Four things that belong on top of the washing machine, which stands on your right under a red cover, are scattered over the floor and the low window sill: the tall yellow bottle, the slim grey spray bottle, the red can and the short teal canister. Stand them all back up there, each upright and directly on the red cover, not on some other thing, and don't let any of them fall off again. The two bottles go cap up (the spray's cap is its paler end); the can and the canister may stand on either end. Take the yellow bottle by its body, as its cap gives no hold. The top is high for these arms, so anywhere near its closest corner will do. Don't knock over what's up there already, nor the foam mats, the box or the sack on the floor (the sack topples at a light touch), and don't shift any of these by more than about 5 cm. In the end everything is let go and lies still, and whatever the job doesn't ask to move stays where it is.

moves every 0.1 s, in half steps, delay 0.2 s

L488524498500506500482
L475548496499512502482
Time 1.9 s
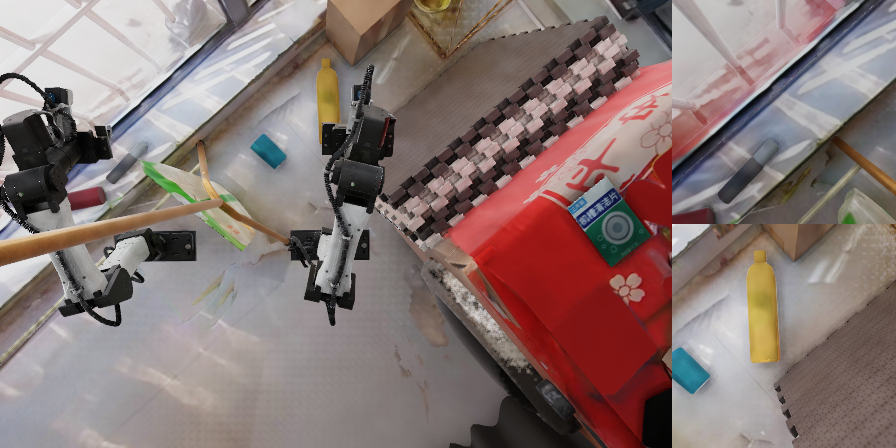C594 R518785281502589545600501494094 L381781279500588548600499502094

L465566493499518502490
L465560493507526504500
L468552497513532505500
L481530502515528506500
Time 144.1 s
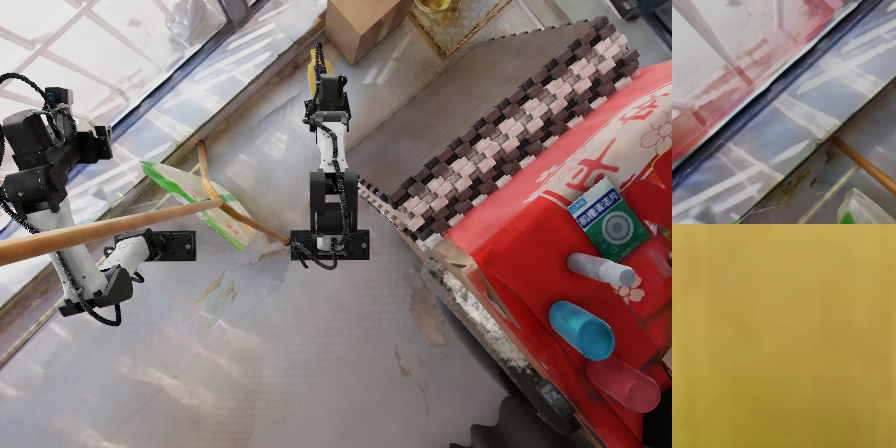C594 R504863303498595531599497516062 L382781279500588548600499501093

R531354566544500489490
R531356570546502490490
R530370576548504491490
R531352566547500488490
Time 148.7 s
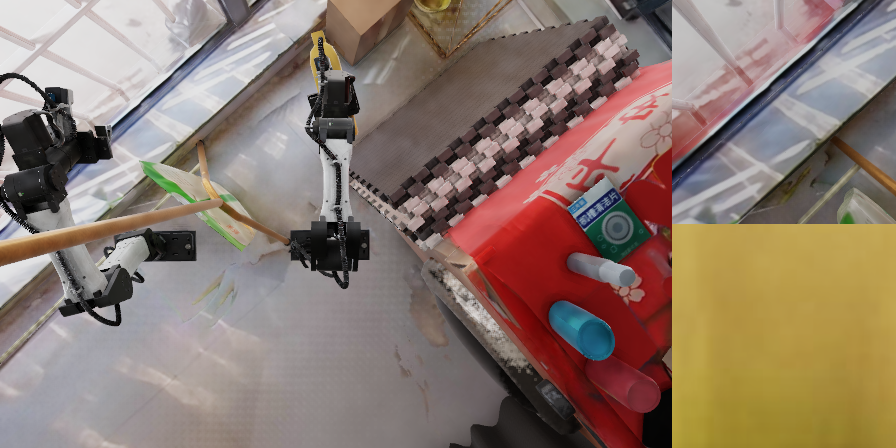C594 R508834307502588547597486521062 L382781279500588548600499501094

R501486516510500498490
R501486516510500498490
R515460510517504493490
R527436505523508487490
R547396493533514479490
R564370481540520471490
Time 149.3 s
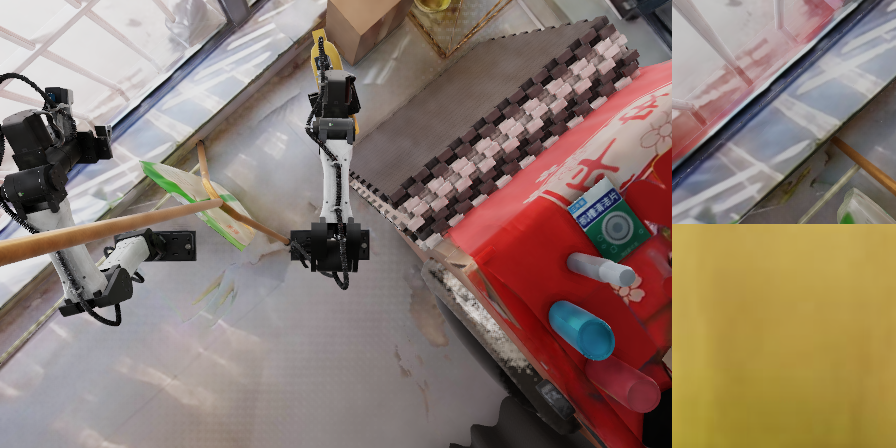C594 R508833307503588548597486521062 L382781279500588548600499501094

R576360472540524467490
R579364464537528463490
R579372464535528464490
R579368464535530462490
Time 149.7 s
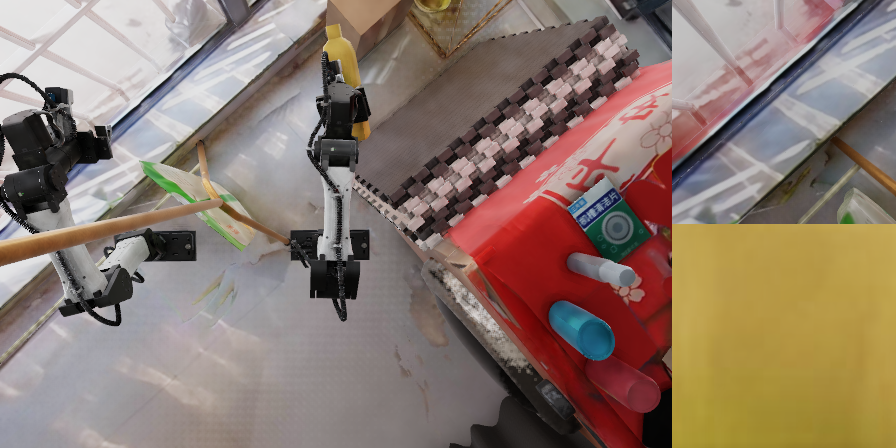C594 R516813304518575563595471508062 L382781279500588548600499501094

R580356467538530461490
R579340469544532459490
R578330466548532460490
R559368481539526468490
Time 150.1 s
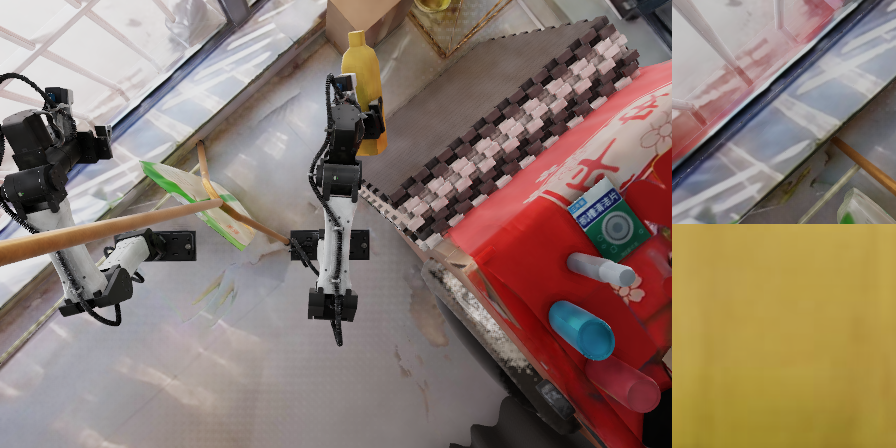C594 R526797297536563569589456493062 L382781279500588548600499501094

R558368478539526468490
R559358477542528467490
R564336468548532464490
R553352476547526470490
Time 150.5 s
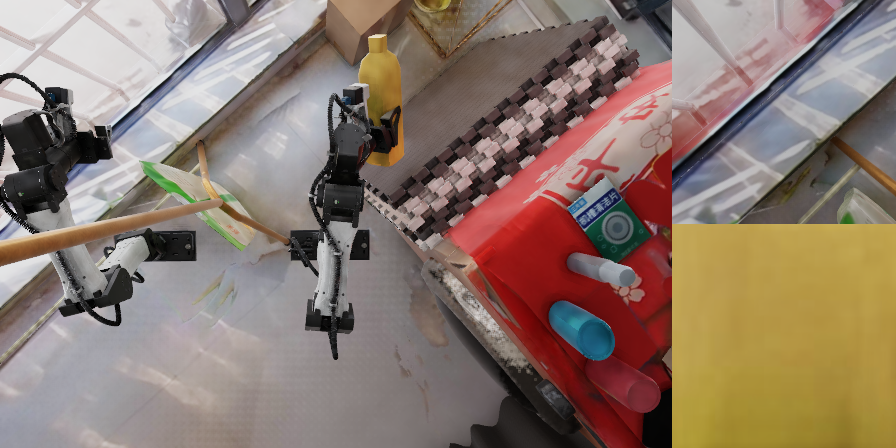C594 R534782291551548571581445479062 L382781279500588548600499501094

R551336470552528469490
R553326467556530466490
R543354477548526473490
R545338469553528471490
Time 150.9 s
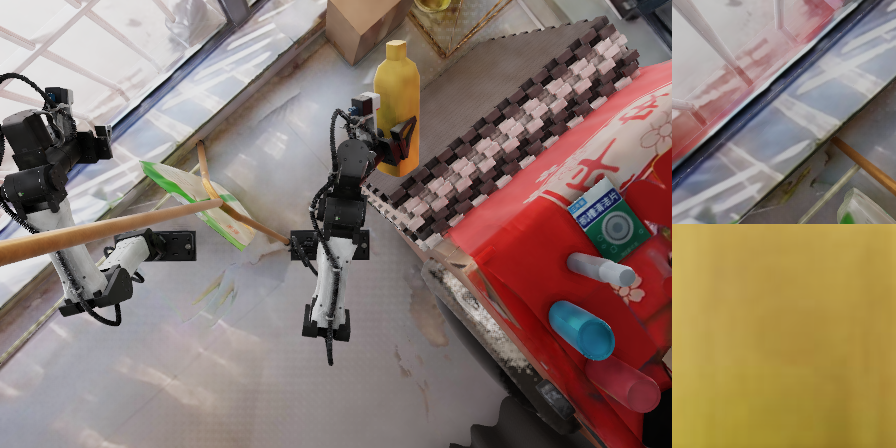C594 R541768286563534570571438466062 L382781279500588548600499501094

R544324458558530467490
R536350465550524472490
R536334453556528470490
R536322444559530468490
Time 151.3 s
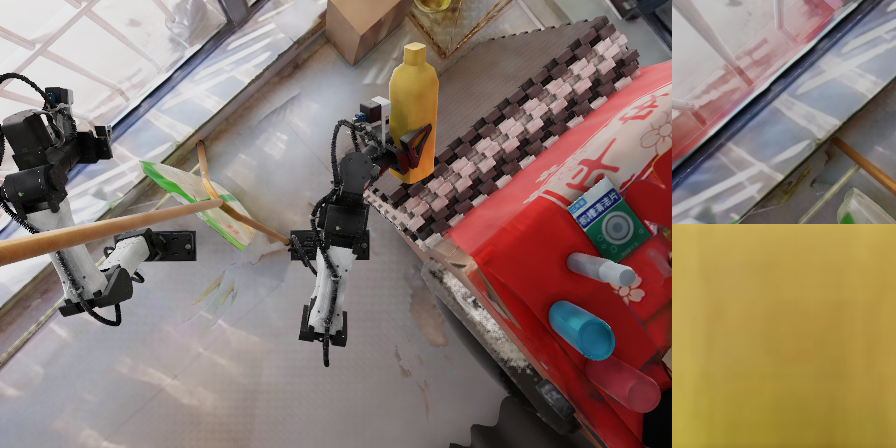C594 R547753282573518566559434453062 L382781279500588548600499501094

R529348457552524473490
R529338448556526470490
R526332441557528469490
R519360456550520474490
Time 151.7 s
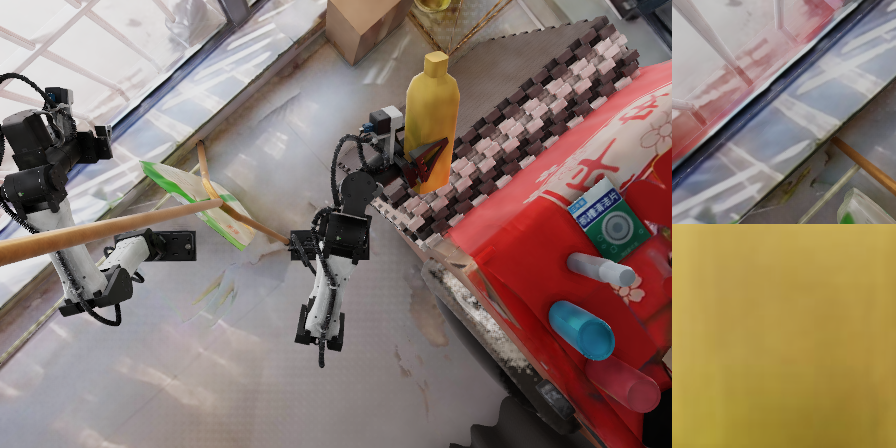C594 R552737275581501558544435439062 L382781279500588548600499501094

R518350448550522472490
R519348449551524470490
R521340446550528465490
R519336442552530461490
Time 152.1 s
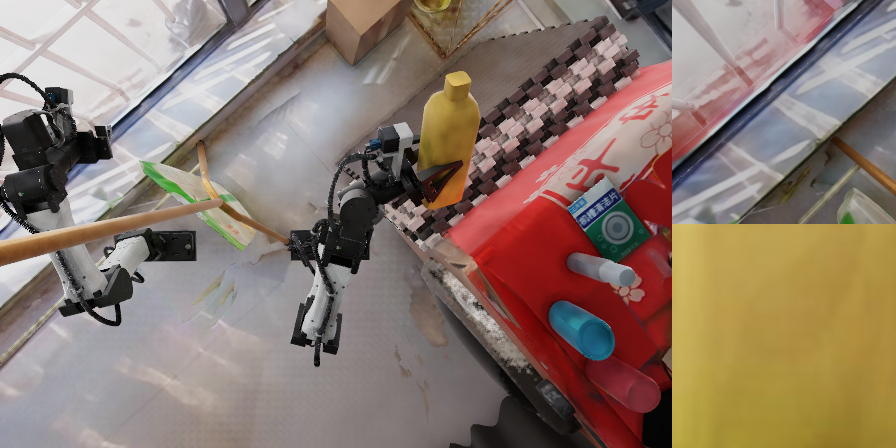C594 R556722267587485548530440426062 L382781279500588548600499501094

R512342438552530461490
R507348438550528460490
R503358438546526459490
R501368442543526457490
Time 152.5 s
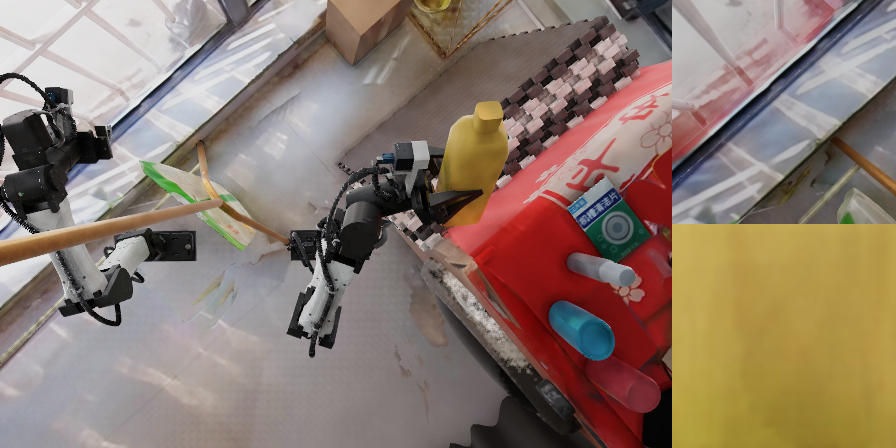C594 R561698255590464524505454411062 L382781279500588548600499501094

R503384447538526457490
R502396456535526459490
R510412463529528461490
R518424469524528463490
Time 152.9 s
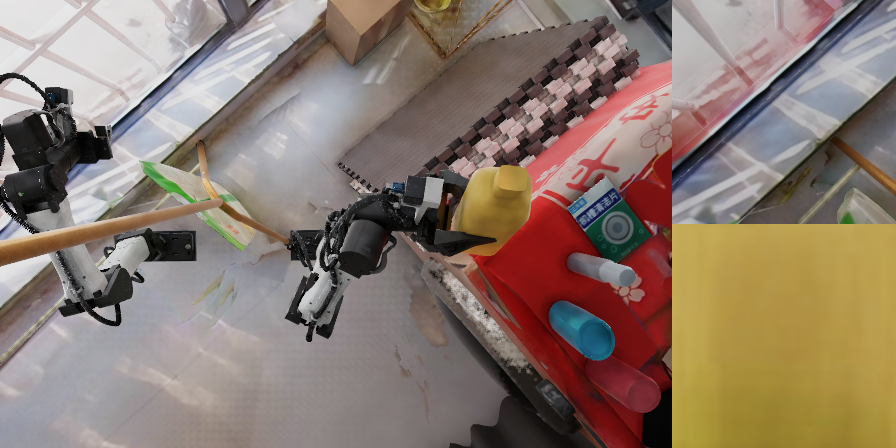C594 R562678240585448495481478404062 L382781279500588548600499501094

R541450481515524472490
R563472496507516481490
R571490523497506489490
R587506550488494498490
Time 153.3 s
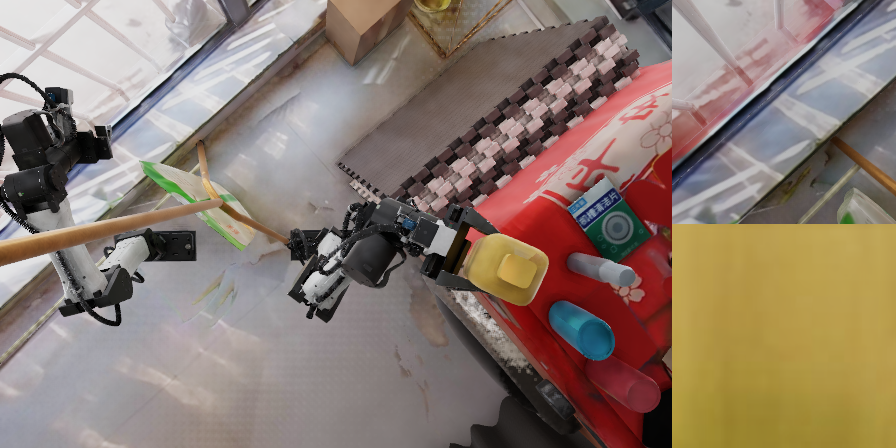C594 R563666222572441464459505409062 L382781279500588548600499501094

R601518570478486504490
R612526583472484510490
R606524595467482512490
R604522599467480512490
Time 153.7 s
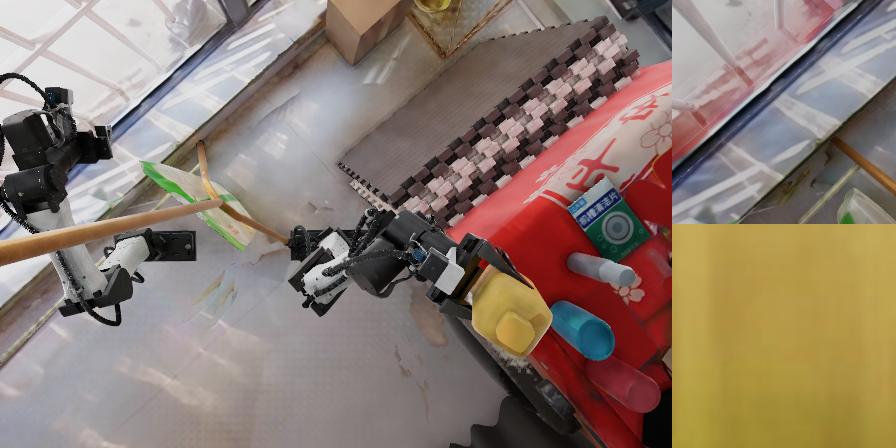C594 R564664212565442451452519414062 L382781279500588548600499501094

R594518596465480511490
R592516588466482509490
R586514583468480506490
R581512578469480504490
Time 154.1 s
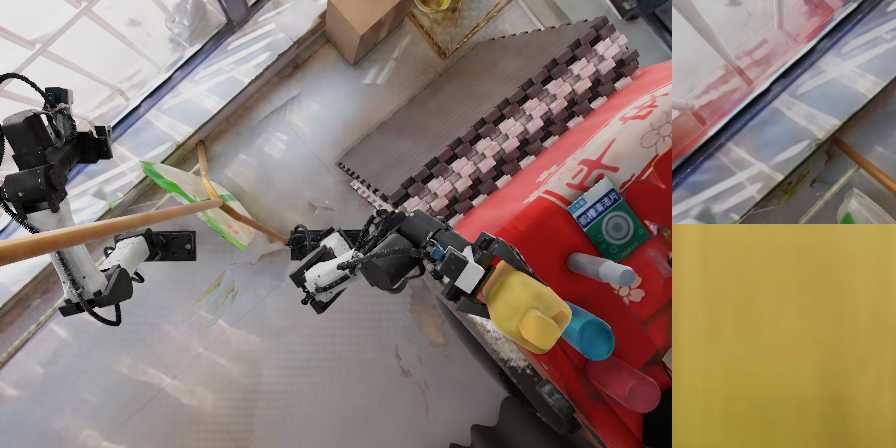C594 R570667212568445451451516414062 L382781279500588548600499501094

R579510577470480502490
R579510577471480503490
R581512578471480503490
R579512579470480505490
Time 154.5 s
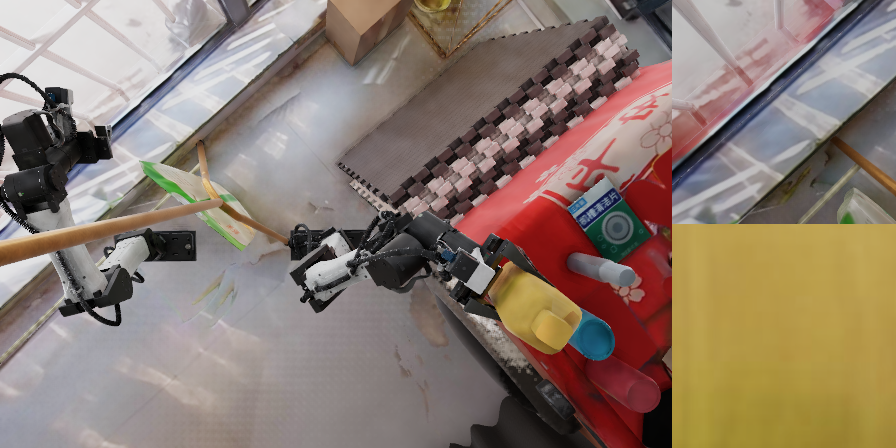C594 R573668211568446451451515414062 L382781279500588548600499501094

R574510579471480503490
R570508579471480503490
R566506577472480501490
R564506576472480501490
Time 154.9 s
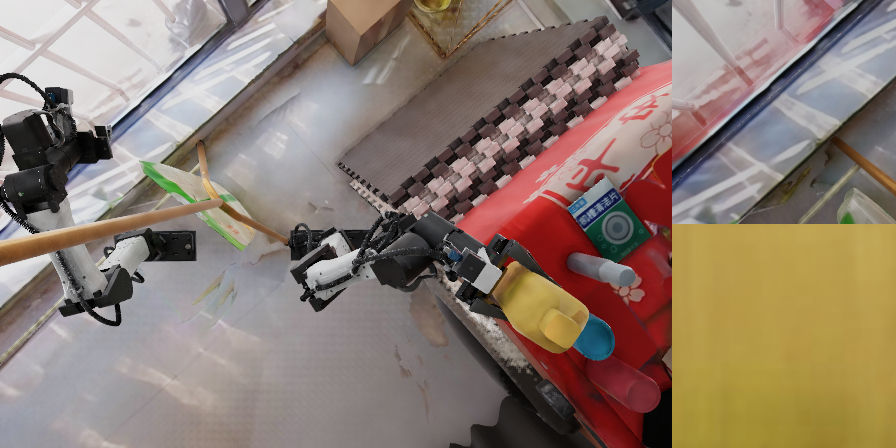C594 R575669211569447451451514414062 L382781279500588548600499501094

R562506575472480501490
R561506574472480501490
R561506574472482501490
R560504572475482501490
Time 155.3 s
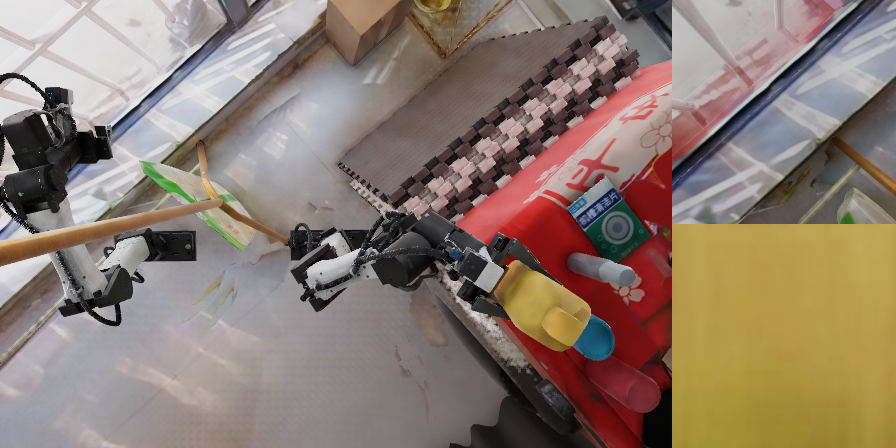C594 R576669212570447452451514414062 L382781279500588548600499501094

R558504571475482501490
R558504571475482501490
R560504572475482501490
R558504571475482501490
R558504571475482501490
R558504571475482501490
R558504571475482501490
R558504571475482501490
R554504566475484501490
R539502554478486500490
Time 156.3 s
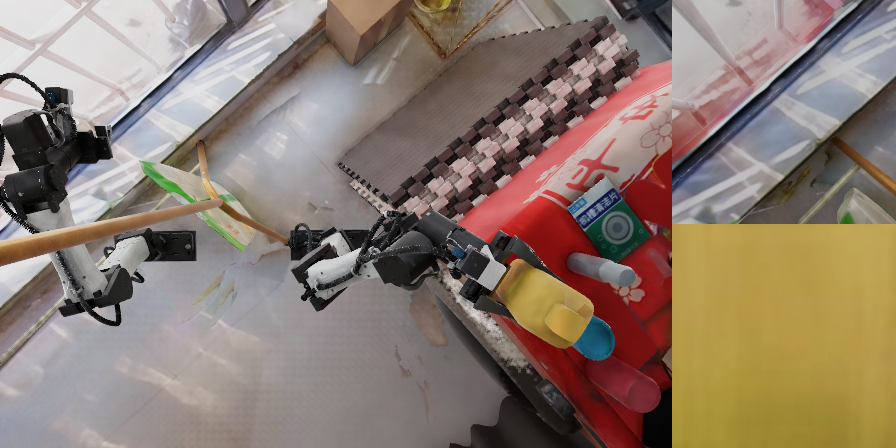C594 R577669213570446453452513413062 L382781279500588548600499501094

R519496537483488498490
R501490523489490494490
R494488515493490492490
R494488512494492490490
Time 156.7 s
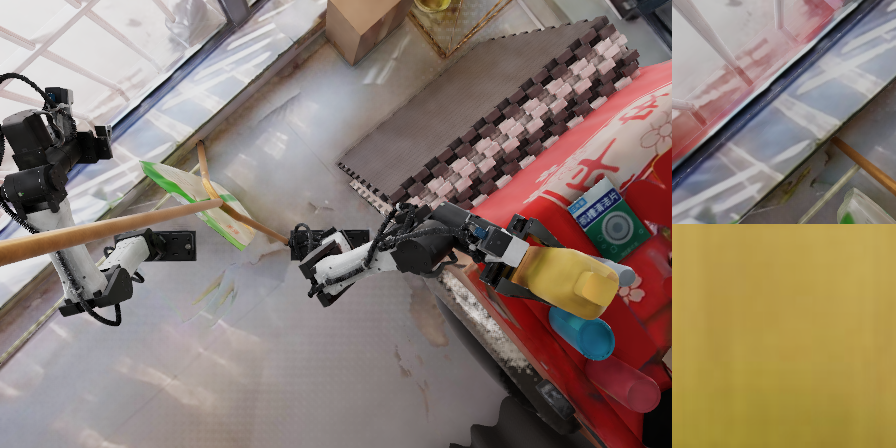C594 R584671219574446460455504411062 L382781279500588548600499501094

R494488512494492490490
R494488512494492490490
R492488512494492490490
R496490512495492493490
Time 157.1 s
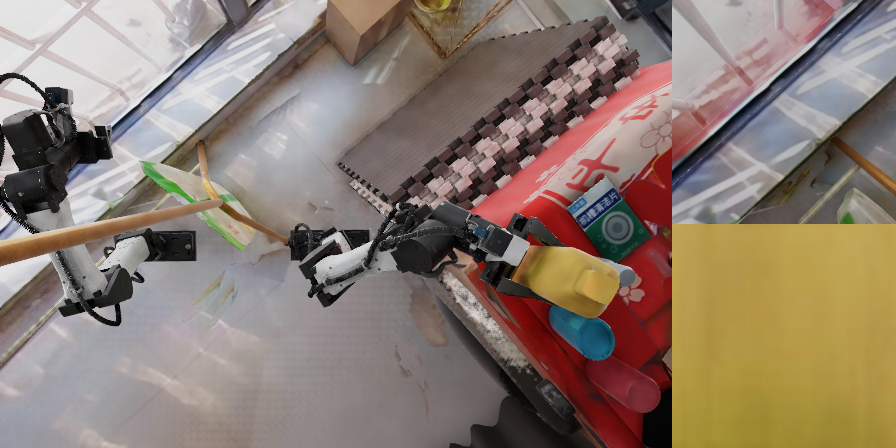C594 R584671220575446461456504410062 L382781279500588548600499501094

R502494510494492495490
R505498507495492497490
R506502505496492498490
R505504507497492501490
R503500508496492498490
R499502506498492499490
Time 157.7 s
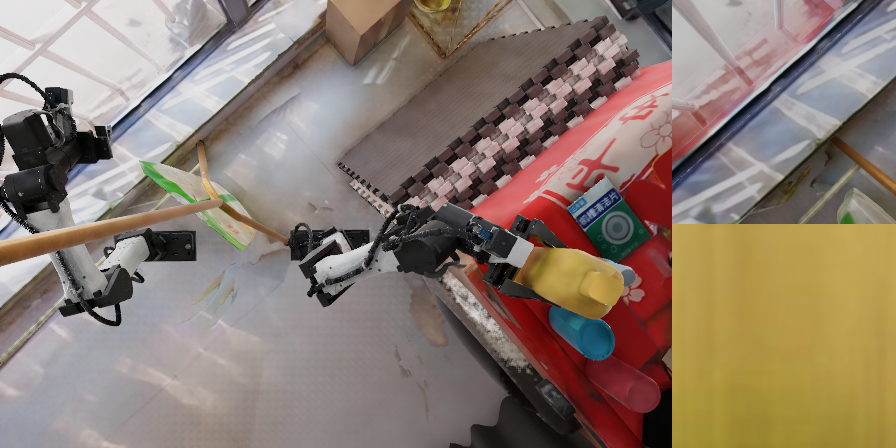C594 R586673219576448461456503410062 L382781279500588548600499501094

R497502501501492498490
R494504499501494498490
R493506496503494499490
R490506493504494500490
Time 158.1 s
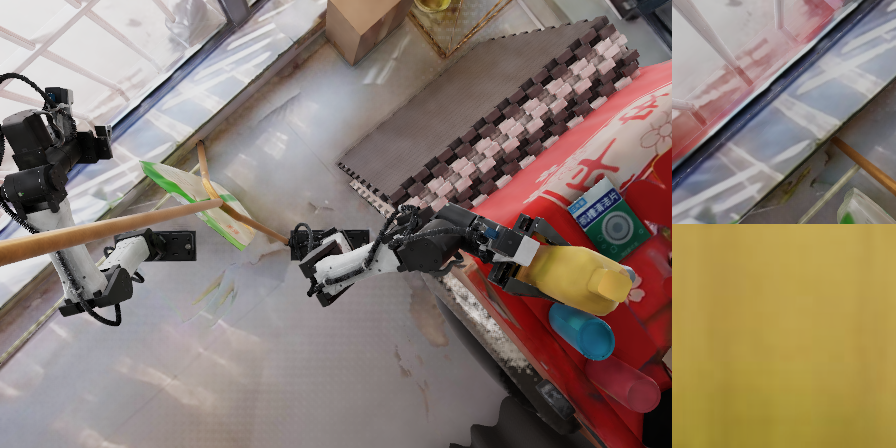C594 R588675220578450462457501410062 L382781279500588548600499501094

R486506488504496500490
R481504484507496499490
R476502481508498497490
R471498478509498496490
